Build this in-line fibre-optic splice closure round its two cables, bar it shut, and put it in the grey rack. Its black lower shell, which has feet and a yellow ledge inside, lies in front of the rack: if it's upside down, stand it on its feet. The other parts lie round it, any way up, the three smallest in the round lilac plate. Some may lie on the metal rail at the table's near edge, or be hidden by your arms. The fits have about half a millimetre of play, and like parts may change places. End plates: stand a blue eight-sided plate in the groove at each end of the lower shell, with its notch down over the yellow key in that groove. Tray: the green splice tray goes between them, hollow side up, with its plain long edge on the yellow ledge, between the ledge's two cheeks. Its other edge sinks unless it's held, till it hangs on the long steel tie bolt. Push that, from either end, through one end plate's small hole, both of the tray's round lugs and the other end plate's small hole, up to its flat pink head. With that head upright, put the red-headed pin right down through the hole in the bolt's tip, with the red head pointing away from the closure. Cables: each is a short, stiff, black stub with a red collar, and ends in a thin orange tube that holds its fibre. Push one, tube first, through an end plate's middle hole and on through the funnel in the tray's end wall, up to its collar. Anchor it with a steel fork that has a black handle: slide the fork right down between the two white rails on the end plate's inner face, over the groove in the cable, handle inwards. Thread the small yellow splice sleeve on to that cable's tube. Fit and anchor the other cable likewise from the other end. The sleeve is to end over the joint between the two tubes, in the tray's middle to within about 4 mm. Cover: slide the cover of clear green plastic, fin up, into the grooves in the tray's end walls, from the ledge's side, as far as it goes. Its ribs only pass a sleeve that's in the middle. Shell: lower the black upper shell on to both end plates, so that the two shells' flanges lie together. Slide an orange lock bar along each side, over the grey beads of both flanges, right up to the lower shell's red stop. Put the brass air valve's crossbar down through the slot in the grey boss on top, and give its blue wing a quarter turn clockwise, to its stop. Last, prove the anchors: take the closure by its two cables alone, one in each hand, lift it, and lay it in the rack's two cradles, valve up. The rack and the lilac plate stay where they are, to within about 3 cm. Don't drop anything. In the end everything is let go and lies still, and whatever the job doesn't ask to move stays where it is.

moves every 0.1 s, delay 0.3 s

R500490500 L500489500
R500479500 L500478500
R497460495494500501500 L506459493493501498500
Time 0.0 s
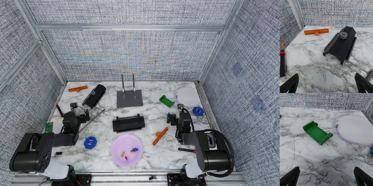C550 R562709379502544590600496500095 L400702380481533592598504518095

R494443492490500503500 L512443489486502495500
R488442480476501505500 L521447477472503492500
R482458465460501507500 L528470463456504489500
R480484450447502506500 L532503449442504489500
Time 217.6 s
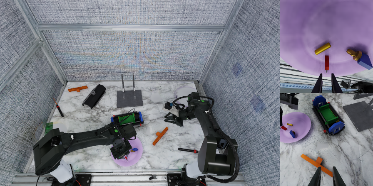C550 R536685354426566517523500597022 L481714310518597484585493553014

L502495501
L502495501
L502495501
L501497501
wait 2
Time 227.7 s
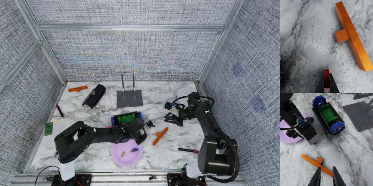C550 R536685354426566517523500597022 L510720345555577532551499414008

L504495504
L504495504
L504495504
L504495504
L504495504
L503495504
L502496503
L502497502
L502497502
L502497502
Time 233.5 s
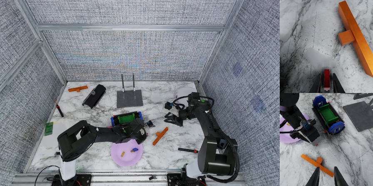C550 R536685354426566517523500597026 L511723347555576533552499414019

L494457501500502501500
L490436503501504502500
L469427504500515506500
L448432502498526511500
L426453496494535513500
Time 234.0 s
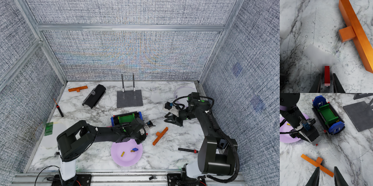C550 R536685354426565517523500597026 L509721347553579532551500414020

L416471487490540513500
L414480478488540506500
L418477473488539498500
R493506498500495498500 L421471473492531488500
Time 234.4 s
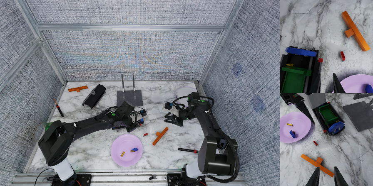C550 R536685354426565517523500597026 L494701355552582524536505407020

R485512496500490497500 L425465475496525481500
R475519493500481493500 L430463477501515477500
R468526491500474489500 L433466477503508476500
R465531491501467485500 L442470477504501478500
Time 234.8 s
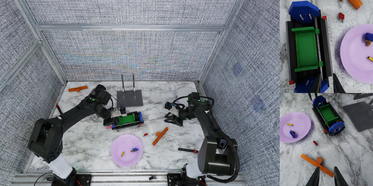C550 R536685354426566517522500598026 L464699356553585502511495401020

R466530492503462483500 L450470480504496481500
R468532491504461483500 L463471483503493485500
R472536489503462484500 L472472485502491489500
R479542488502470487500 L483475486500492491500
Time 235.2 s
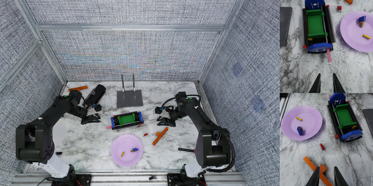C550 R524691351430571497494499600026 L437693356567574507512498401020

R484544490501477489500 L490478486499493492500
R492542494501485492500 L496481487498495493500
R497539499501491495500 L499482487497496493500
R501534500501495496500 L504483487497498493500
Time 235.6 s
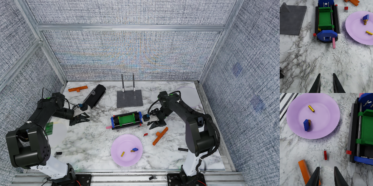C550 R513701348443579475458498591026 L424689356569570518523503403020

R502529500500497496500 L507484488498499493500
R502521500500498496500 L509484489498500493500
R502516499500498496500 L509484489499500493500
R502513498499498496500 L509484489498500494500
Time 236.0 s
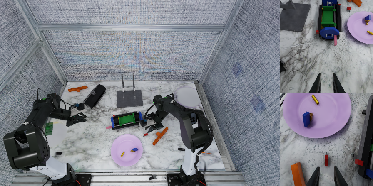C550 R511710347448580471450498587026 L421689356569570520527502404020

R502512497498498496500 L509484489498500494500
R502512496498498496500 L509484489498500494500
R502511496498498496500 L509484489498500494500
R502511496498499496500 L509484489499500494500
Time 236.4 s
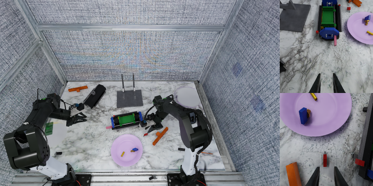C550 R511712347448581473450497587026 L421689356569570520527502404020

R502511496498498496500 L509484489499500494500
R503511496497499496500 L508486490499500494500
R503511495497499496500 L507489491498500495500
R503511495497499496500 L506491492498500495500
R503511495497498496500 L506491492498500495500
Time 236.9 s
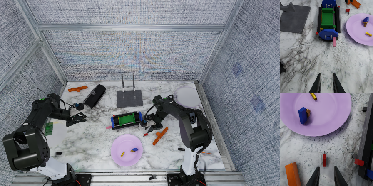C550 R511712348447581473450496587026 L422687355570569521527502404020

R503511495497498496500 L506491492498500495500
R503511495497499496500 L506491492497500496500
R503511495497499496500 L505491492497500496500
R503511495497499496500 L505491492497500496500
R503511495497499496500 L505491493498500496500
R503511495497499496500 L505491493498500496500
R503511495497499496500 L505491494498500496500
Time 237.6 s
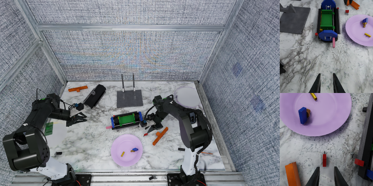C550 R511712348447581473450496586026 L422687354570568521527502404020

R502510496497499496500 L505491494498500496500
R501507497498499497500 L505491494498500496500
R501503498 L505491494498500496500
L505491494498500496500
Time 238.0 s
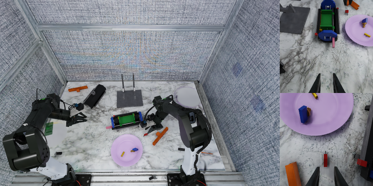C550 R511713347449581472450498586026 L422687354570568520527501404020

L504492495499500497500
L503493497
L501494498
L501495499
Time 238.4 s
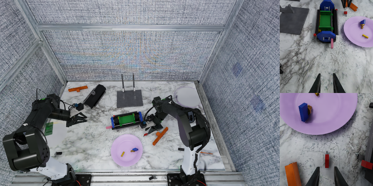C550 R511715347450582471449500586026 L423686353572567519526499404020

L500495500
L500496500
L500496500
L500496500
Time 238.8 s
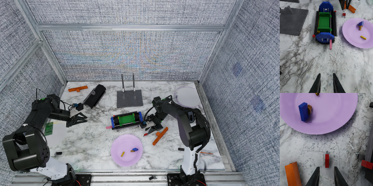C550 R512715347451582471449500586026 L423686353572566519526498404020

L500496500
L500496500
L500497501
L500498501
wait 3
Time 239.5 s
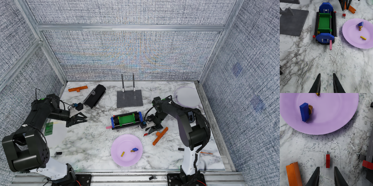C550 R512715346451582470449500586026 L423685353572566519526499404020

R499505501
R499511501
R499516502
R499520502
R499520503
R499519504
R499515504503500502500
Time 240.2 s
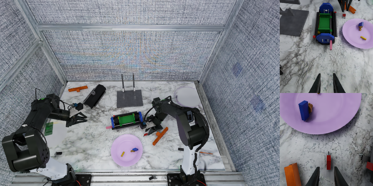C550 R512717346451582469449502586026 L423685353572566519526499404020

R499513504503500502500
R499508504503500502500
R498505505
R499503504
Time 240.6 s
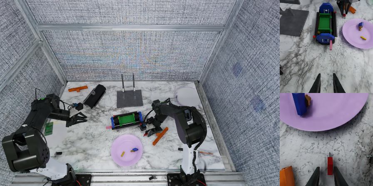C550 R512722346451582469449503586026 L423685353572566519526499404020

R499503503
R499503502
R499503502
R500503502
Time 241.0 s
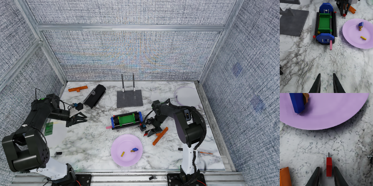C550 R512723346451582470449501586026 L423685353572566519526499404020

R500502501
R500502501
R500502501
R500502501
R500502501
R499502502
R499501502
R499500502
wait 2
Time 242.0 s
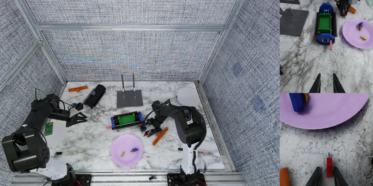C550 R512724346451582470449500586026 L423685353572566519526499404020

hold
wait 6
R499499500499500500474
R499500500499500500474
R500500500500500500491
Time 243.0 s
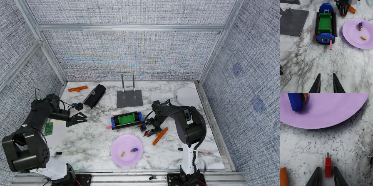C550 R511724346451582471448500586026 L423685353572566519526499404020

R501501501500500499495
R501501501500500499494
R501501501500500499494
hold
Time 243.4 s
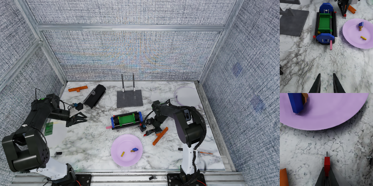C550 R511724346450581470449500586007 L423685353572566519526499404020

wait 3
R501490501
R501479501
R506461509502503493494
R510446518503505486494
R518438530508511475494
R525436536511516466494
R529448533512520462494
R530459530512521462494
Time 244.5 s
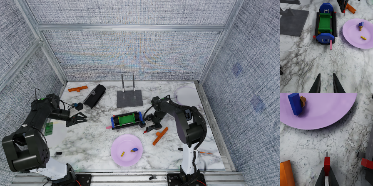C550 R512716352455585473450502587007 L423685353572566519526499404020

R524480526510519467494
R516496527508516472494
R506510516505511480494
R498514506503507487494
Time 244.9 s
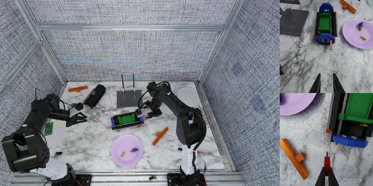C550 R516699366480598493465499594007 L423685353572566519526499404020

R495510500503505493494
R493507500503503496494
R495505501503503498494
R498503502503502498494
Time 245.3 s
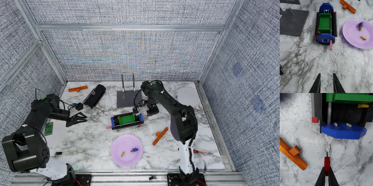C550 R517702370498600497473502596007 L423685353572566519526499404020

R499501503503502499494
R499499503503501499494
R499499503503501499494
R499499502503501499494
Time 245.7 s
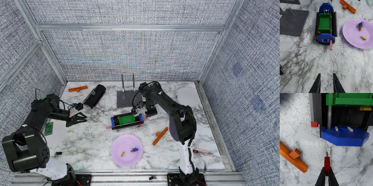C550 R515704370500600497475502597007 L423685353572566519526499404020

R499499502503501499494
R499499502
R499498502
R499498502
R499498501
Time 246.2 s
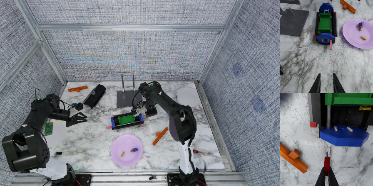C550 R515704370500600498475502597007 L423685353572566519526499404020

R499498501
R500497501
R499497501
R499497501
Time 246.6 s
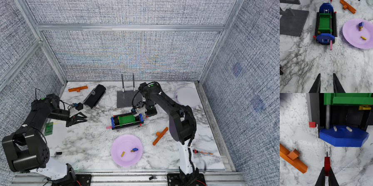C550 R515705370500600498476502597007 L423685353572566519526499404020

R497498500
R494499499
R491500499
R490501498
R490502499501501500494
R491503499
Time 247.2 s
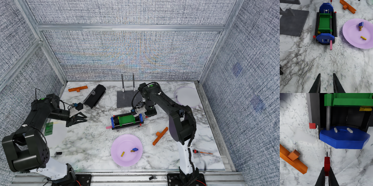C550 R515705370500600498475501597007 L423685353572566519526499404020

R492505499
R492505500
R494506501
R496508501
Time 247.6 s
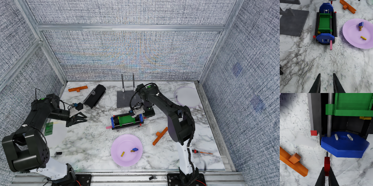C550 R512706369500600498475502597007 L423685353572566519526499404020

R498507501
R498504501
R498501502
R498500501
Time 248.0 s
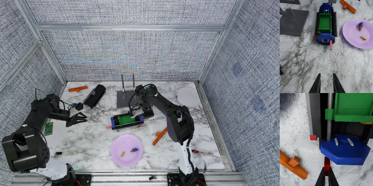C550 R511707368500600499476502597007 L423685353572566519526499404020

R498500501
R498500501
R498500501
R498500501
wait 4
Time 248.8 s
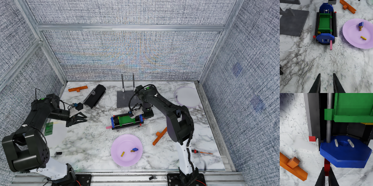C550 R511708369500600499476501597007 L423685353572566519526499404020

hold
hold
R501501500
R501501500500500501494
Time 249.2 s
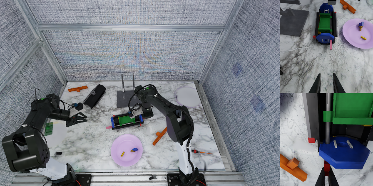C550 R510708369500600499476501597007 L423685353572566519526499404020

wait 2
R501498501
R501498501
R501498500
R501497500
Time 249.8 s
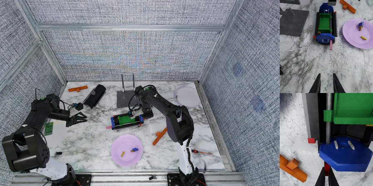C550 R510709369500600499476501597007 L423685353572566519526499404020

R501497500
R501496500
R501496500
R501496500
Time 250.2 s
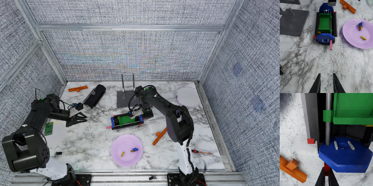C550 R510709369500600499476501597007 L423685353572566519526499404020

R501496500
R501496500
R501496500
R500497500
R499497499
R500498499
R500499500
R500500500
R501501500
R501502500500500500494
R501502500
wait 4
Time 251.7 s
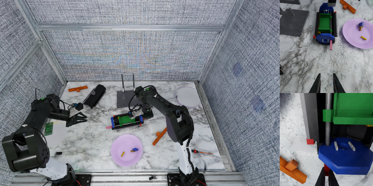C550 R510710369500600500476500597007 L423685353572566519526499404020

R501503500
R501505500
R501506500
R501506501
R502506501
R502507501
R502505501
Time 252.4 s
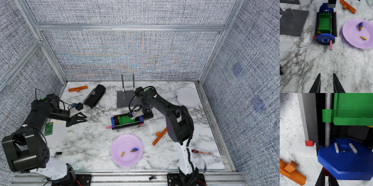C550 R510711369500600500476500597007 L423685353572566519526499404020

R502503501
R501502501
R501502501
R501502501
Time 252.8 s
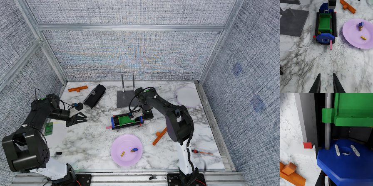C550 R511713369500600500476500597007 L423685353572566519526499404020

R502502501
R501502501
R501502501
R501502501
R501502500
R501502501
R501502501
R501502500
R501501500500500500516 L491503504497495501510
R500500500500500500516 L482506509495490503510
R500500500500500500513 L470510516490482506506
L461515521485476510500
R500490500 L455519524480469513500
R499480500 L451521524478464515500
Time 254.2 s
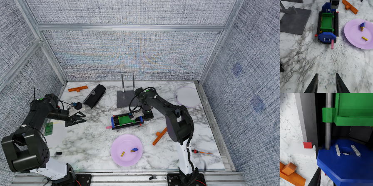C550 R511713369500600500476500597022 L421685354571567522532498405029

R500462499500500501500 L450521524478459516500
R501446499500501503500 L448520524479455516500
R511444491496506514500 L448519524482452516500
R522447482492511525500 L447518524485450515500
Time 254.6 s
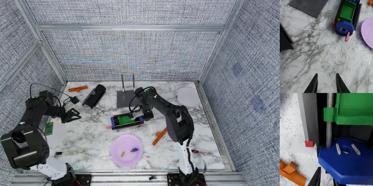C550 R511711369500600499476501597022 L409688361557577529557488419030

R530457474490514534500 L447517524489449514500
R527465473492515540500 L447516525493448514500
R517474474496514542500 L447515526498447514500
R510479481502513543500 L447515526501447513500
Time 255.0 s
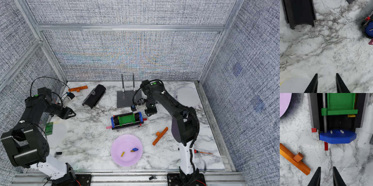C550 R515697369486599497485500599022 L397692366533589533587485453030

R507479487507511540500 L447518524504447511500
R507477491510511536500 L448520523506447510500
R508475495512510529500 L448522523509450510500
R509476495511509523500 L449522523511452510500
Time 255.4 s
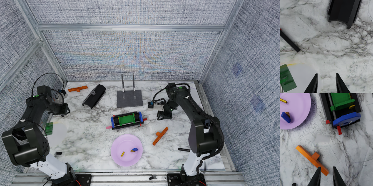C550 R528693359451587496505507600022 L384695373506592539600494500030

R506478496510506516500 L451525523511461509500
R505480496508505511500 L452527523509469508500
R503484497506503507500 L462528518507479507500
R502486497504502505500 L470528512505486506500
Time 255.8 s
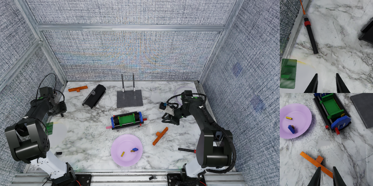C550 R534690355431572510519504598022 L372702378483590541590498544030

R500489499503501504500 L478521507504490506500
R498492498502500503500 L484518505503493506500
R496492498502500503500 L488512503502495506500
R496493498502499503500 L489509501501496506500
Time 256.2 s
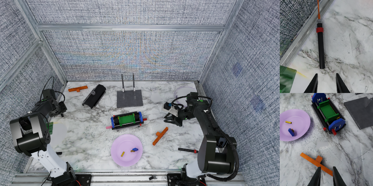C550 R537687354429568516523501597022 L364711383474588541581497559030

R496492498502499503500 L490506500501496505500
R496492498502500503500 L490506500500496505500
R496492498502500503500 L491506499500496505500
R496492498502500503500 L491506498499496505500
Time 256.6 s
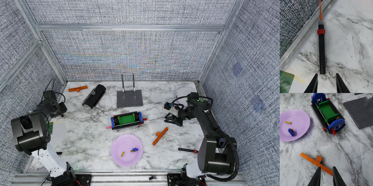C550 R537687354428568517524501597022 L363713384472586542580496560030

R497492499502500503500 L491507498499496505500
R497493499502500503500 L491507498499496505500
R497493499502500503500 L491507498499497504500
R496493499502500503500 L491507498499497504500
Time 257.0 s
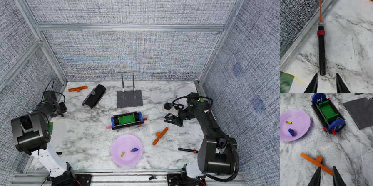C550 R537687354428568517523501597022 L363713384472586543580496560030

R497492500502500503500 L492507498499497504500
R497492500502500503500 L492507498499497504500
R497492500502500503500 L492507498499497504500
R497492500502500503500 L492507498499497504500
R497492500502500503500 L492507498499497504500
R497493500 L492506498499497504500
R498494500 L494504498499497503500
R499497500 L496501499
R499498501 L497500500
L498500500
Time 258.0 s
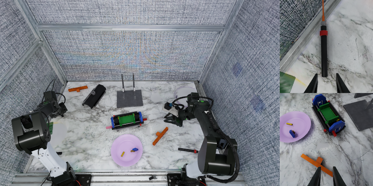C550 R536686354427566517523501597022 L362714384470586542579498562030

hold
hold
L499506499
L499512499
